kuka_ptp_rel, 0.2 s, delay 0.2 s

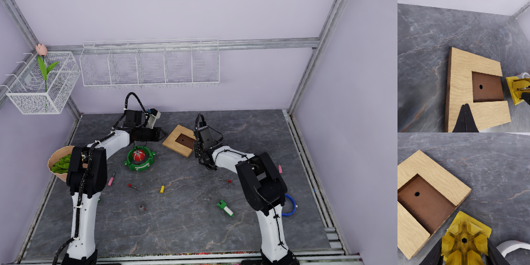R joints 28 119 78 -6 13 13, 493 -91 48, 69 10 -72, 15 -99 0, 48. L joints -12 137 104 -14 37 -6, 561 86 54, 42 -70 -59, -46 -72 52, 0. Camera -106 -60 888, 63 -1 -78, -2 -100 -1

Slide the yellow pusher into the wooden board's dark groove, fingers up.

R: PTP_REL {A1 0.01, A2 0.39, A3 0.06, A4 0.17, A5 0.15, A6 0.01}
R: GRIP(4.0)
L: PTP_REL {A1 0.01, A2 0.01, A3 -0.09, A4 0.01, A5 -0.01, A6 0.00}
